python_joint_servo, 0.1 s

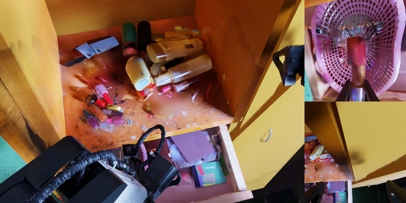R joints -18 52 65 -49 -17 -10, 273 -272 302, 83 2 -56, 1 -100 -3, 94. L joints -52 98 26 -7 -29 -46, 207 98 -55, 48 17 -86, 0 -98 -19, 22. Camera -59 75 705, 56 -10 -82, -18 -98 0
right.servo_j([-0.321, 0.905, 1.142, -0.859, -0.289, -0.169])
right.gripper.move(0.094)
left.servo_j([-0.903, 1.711, 0.452, -0.119, -0.499, -0.806])
left.gripper.move(0.022)

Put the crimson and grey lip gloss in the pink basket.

left.servo_j([-0.838, 1.837, 0.410, 0.211, -0.396, -0.763])
left.gripper.move(0.019)
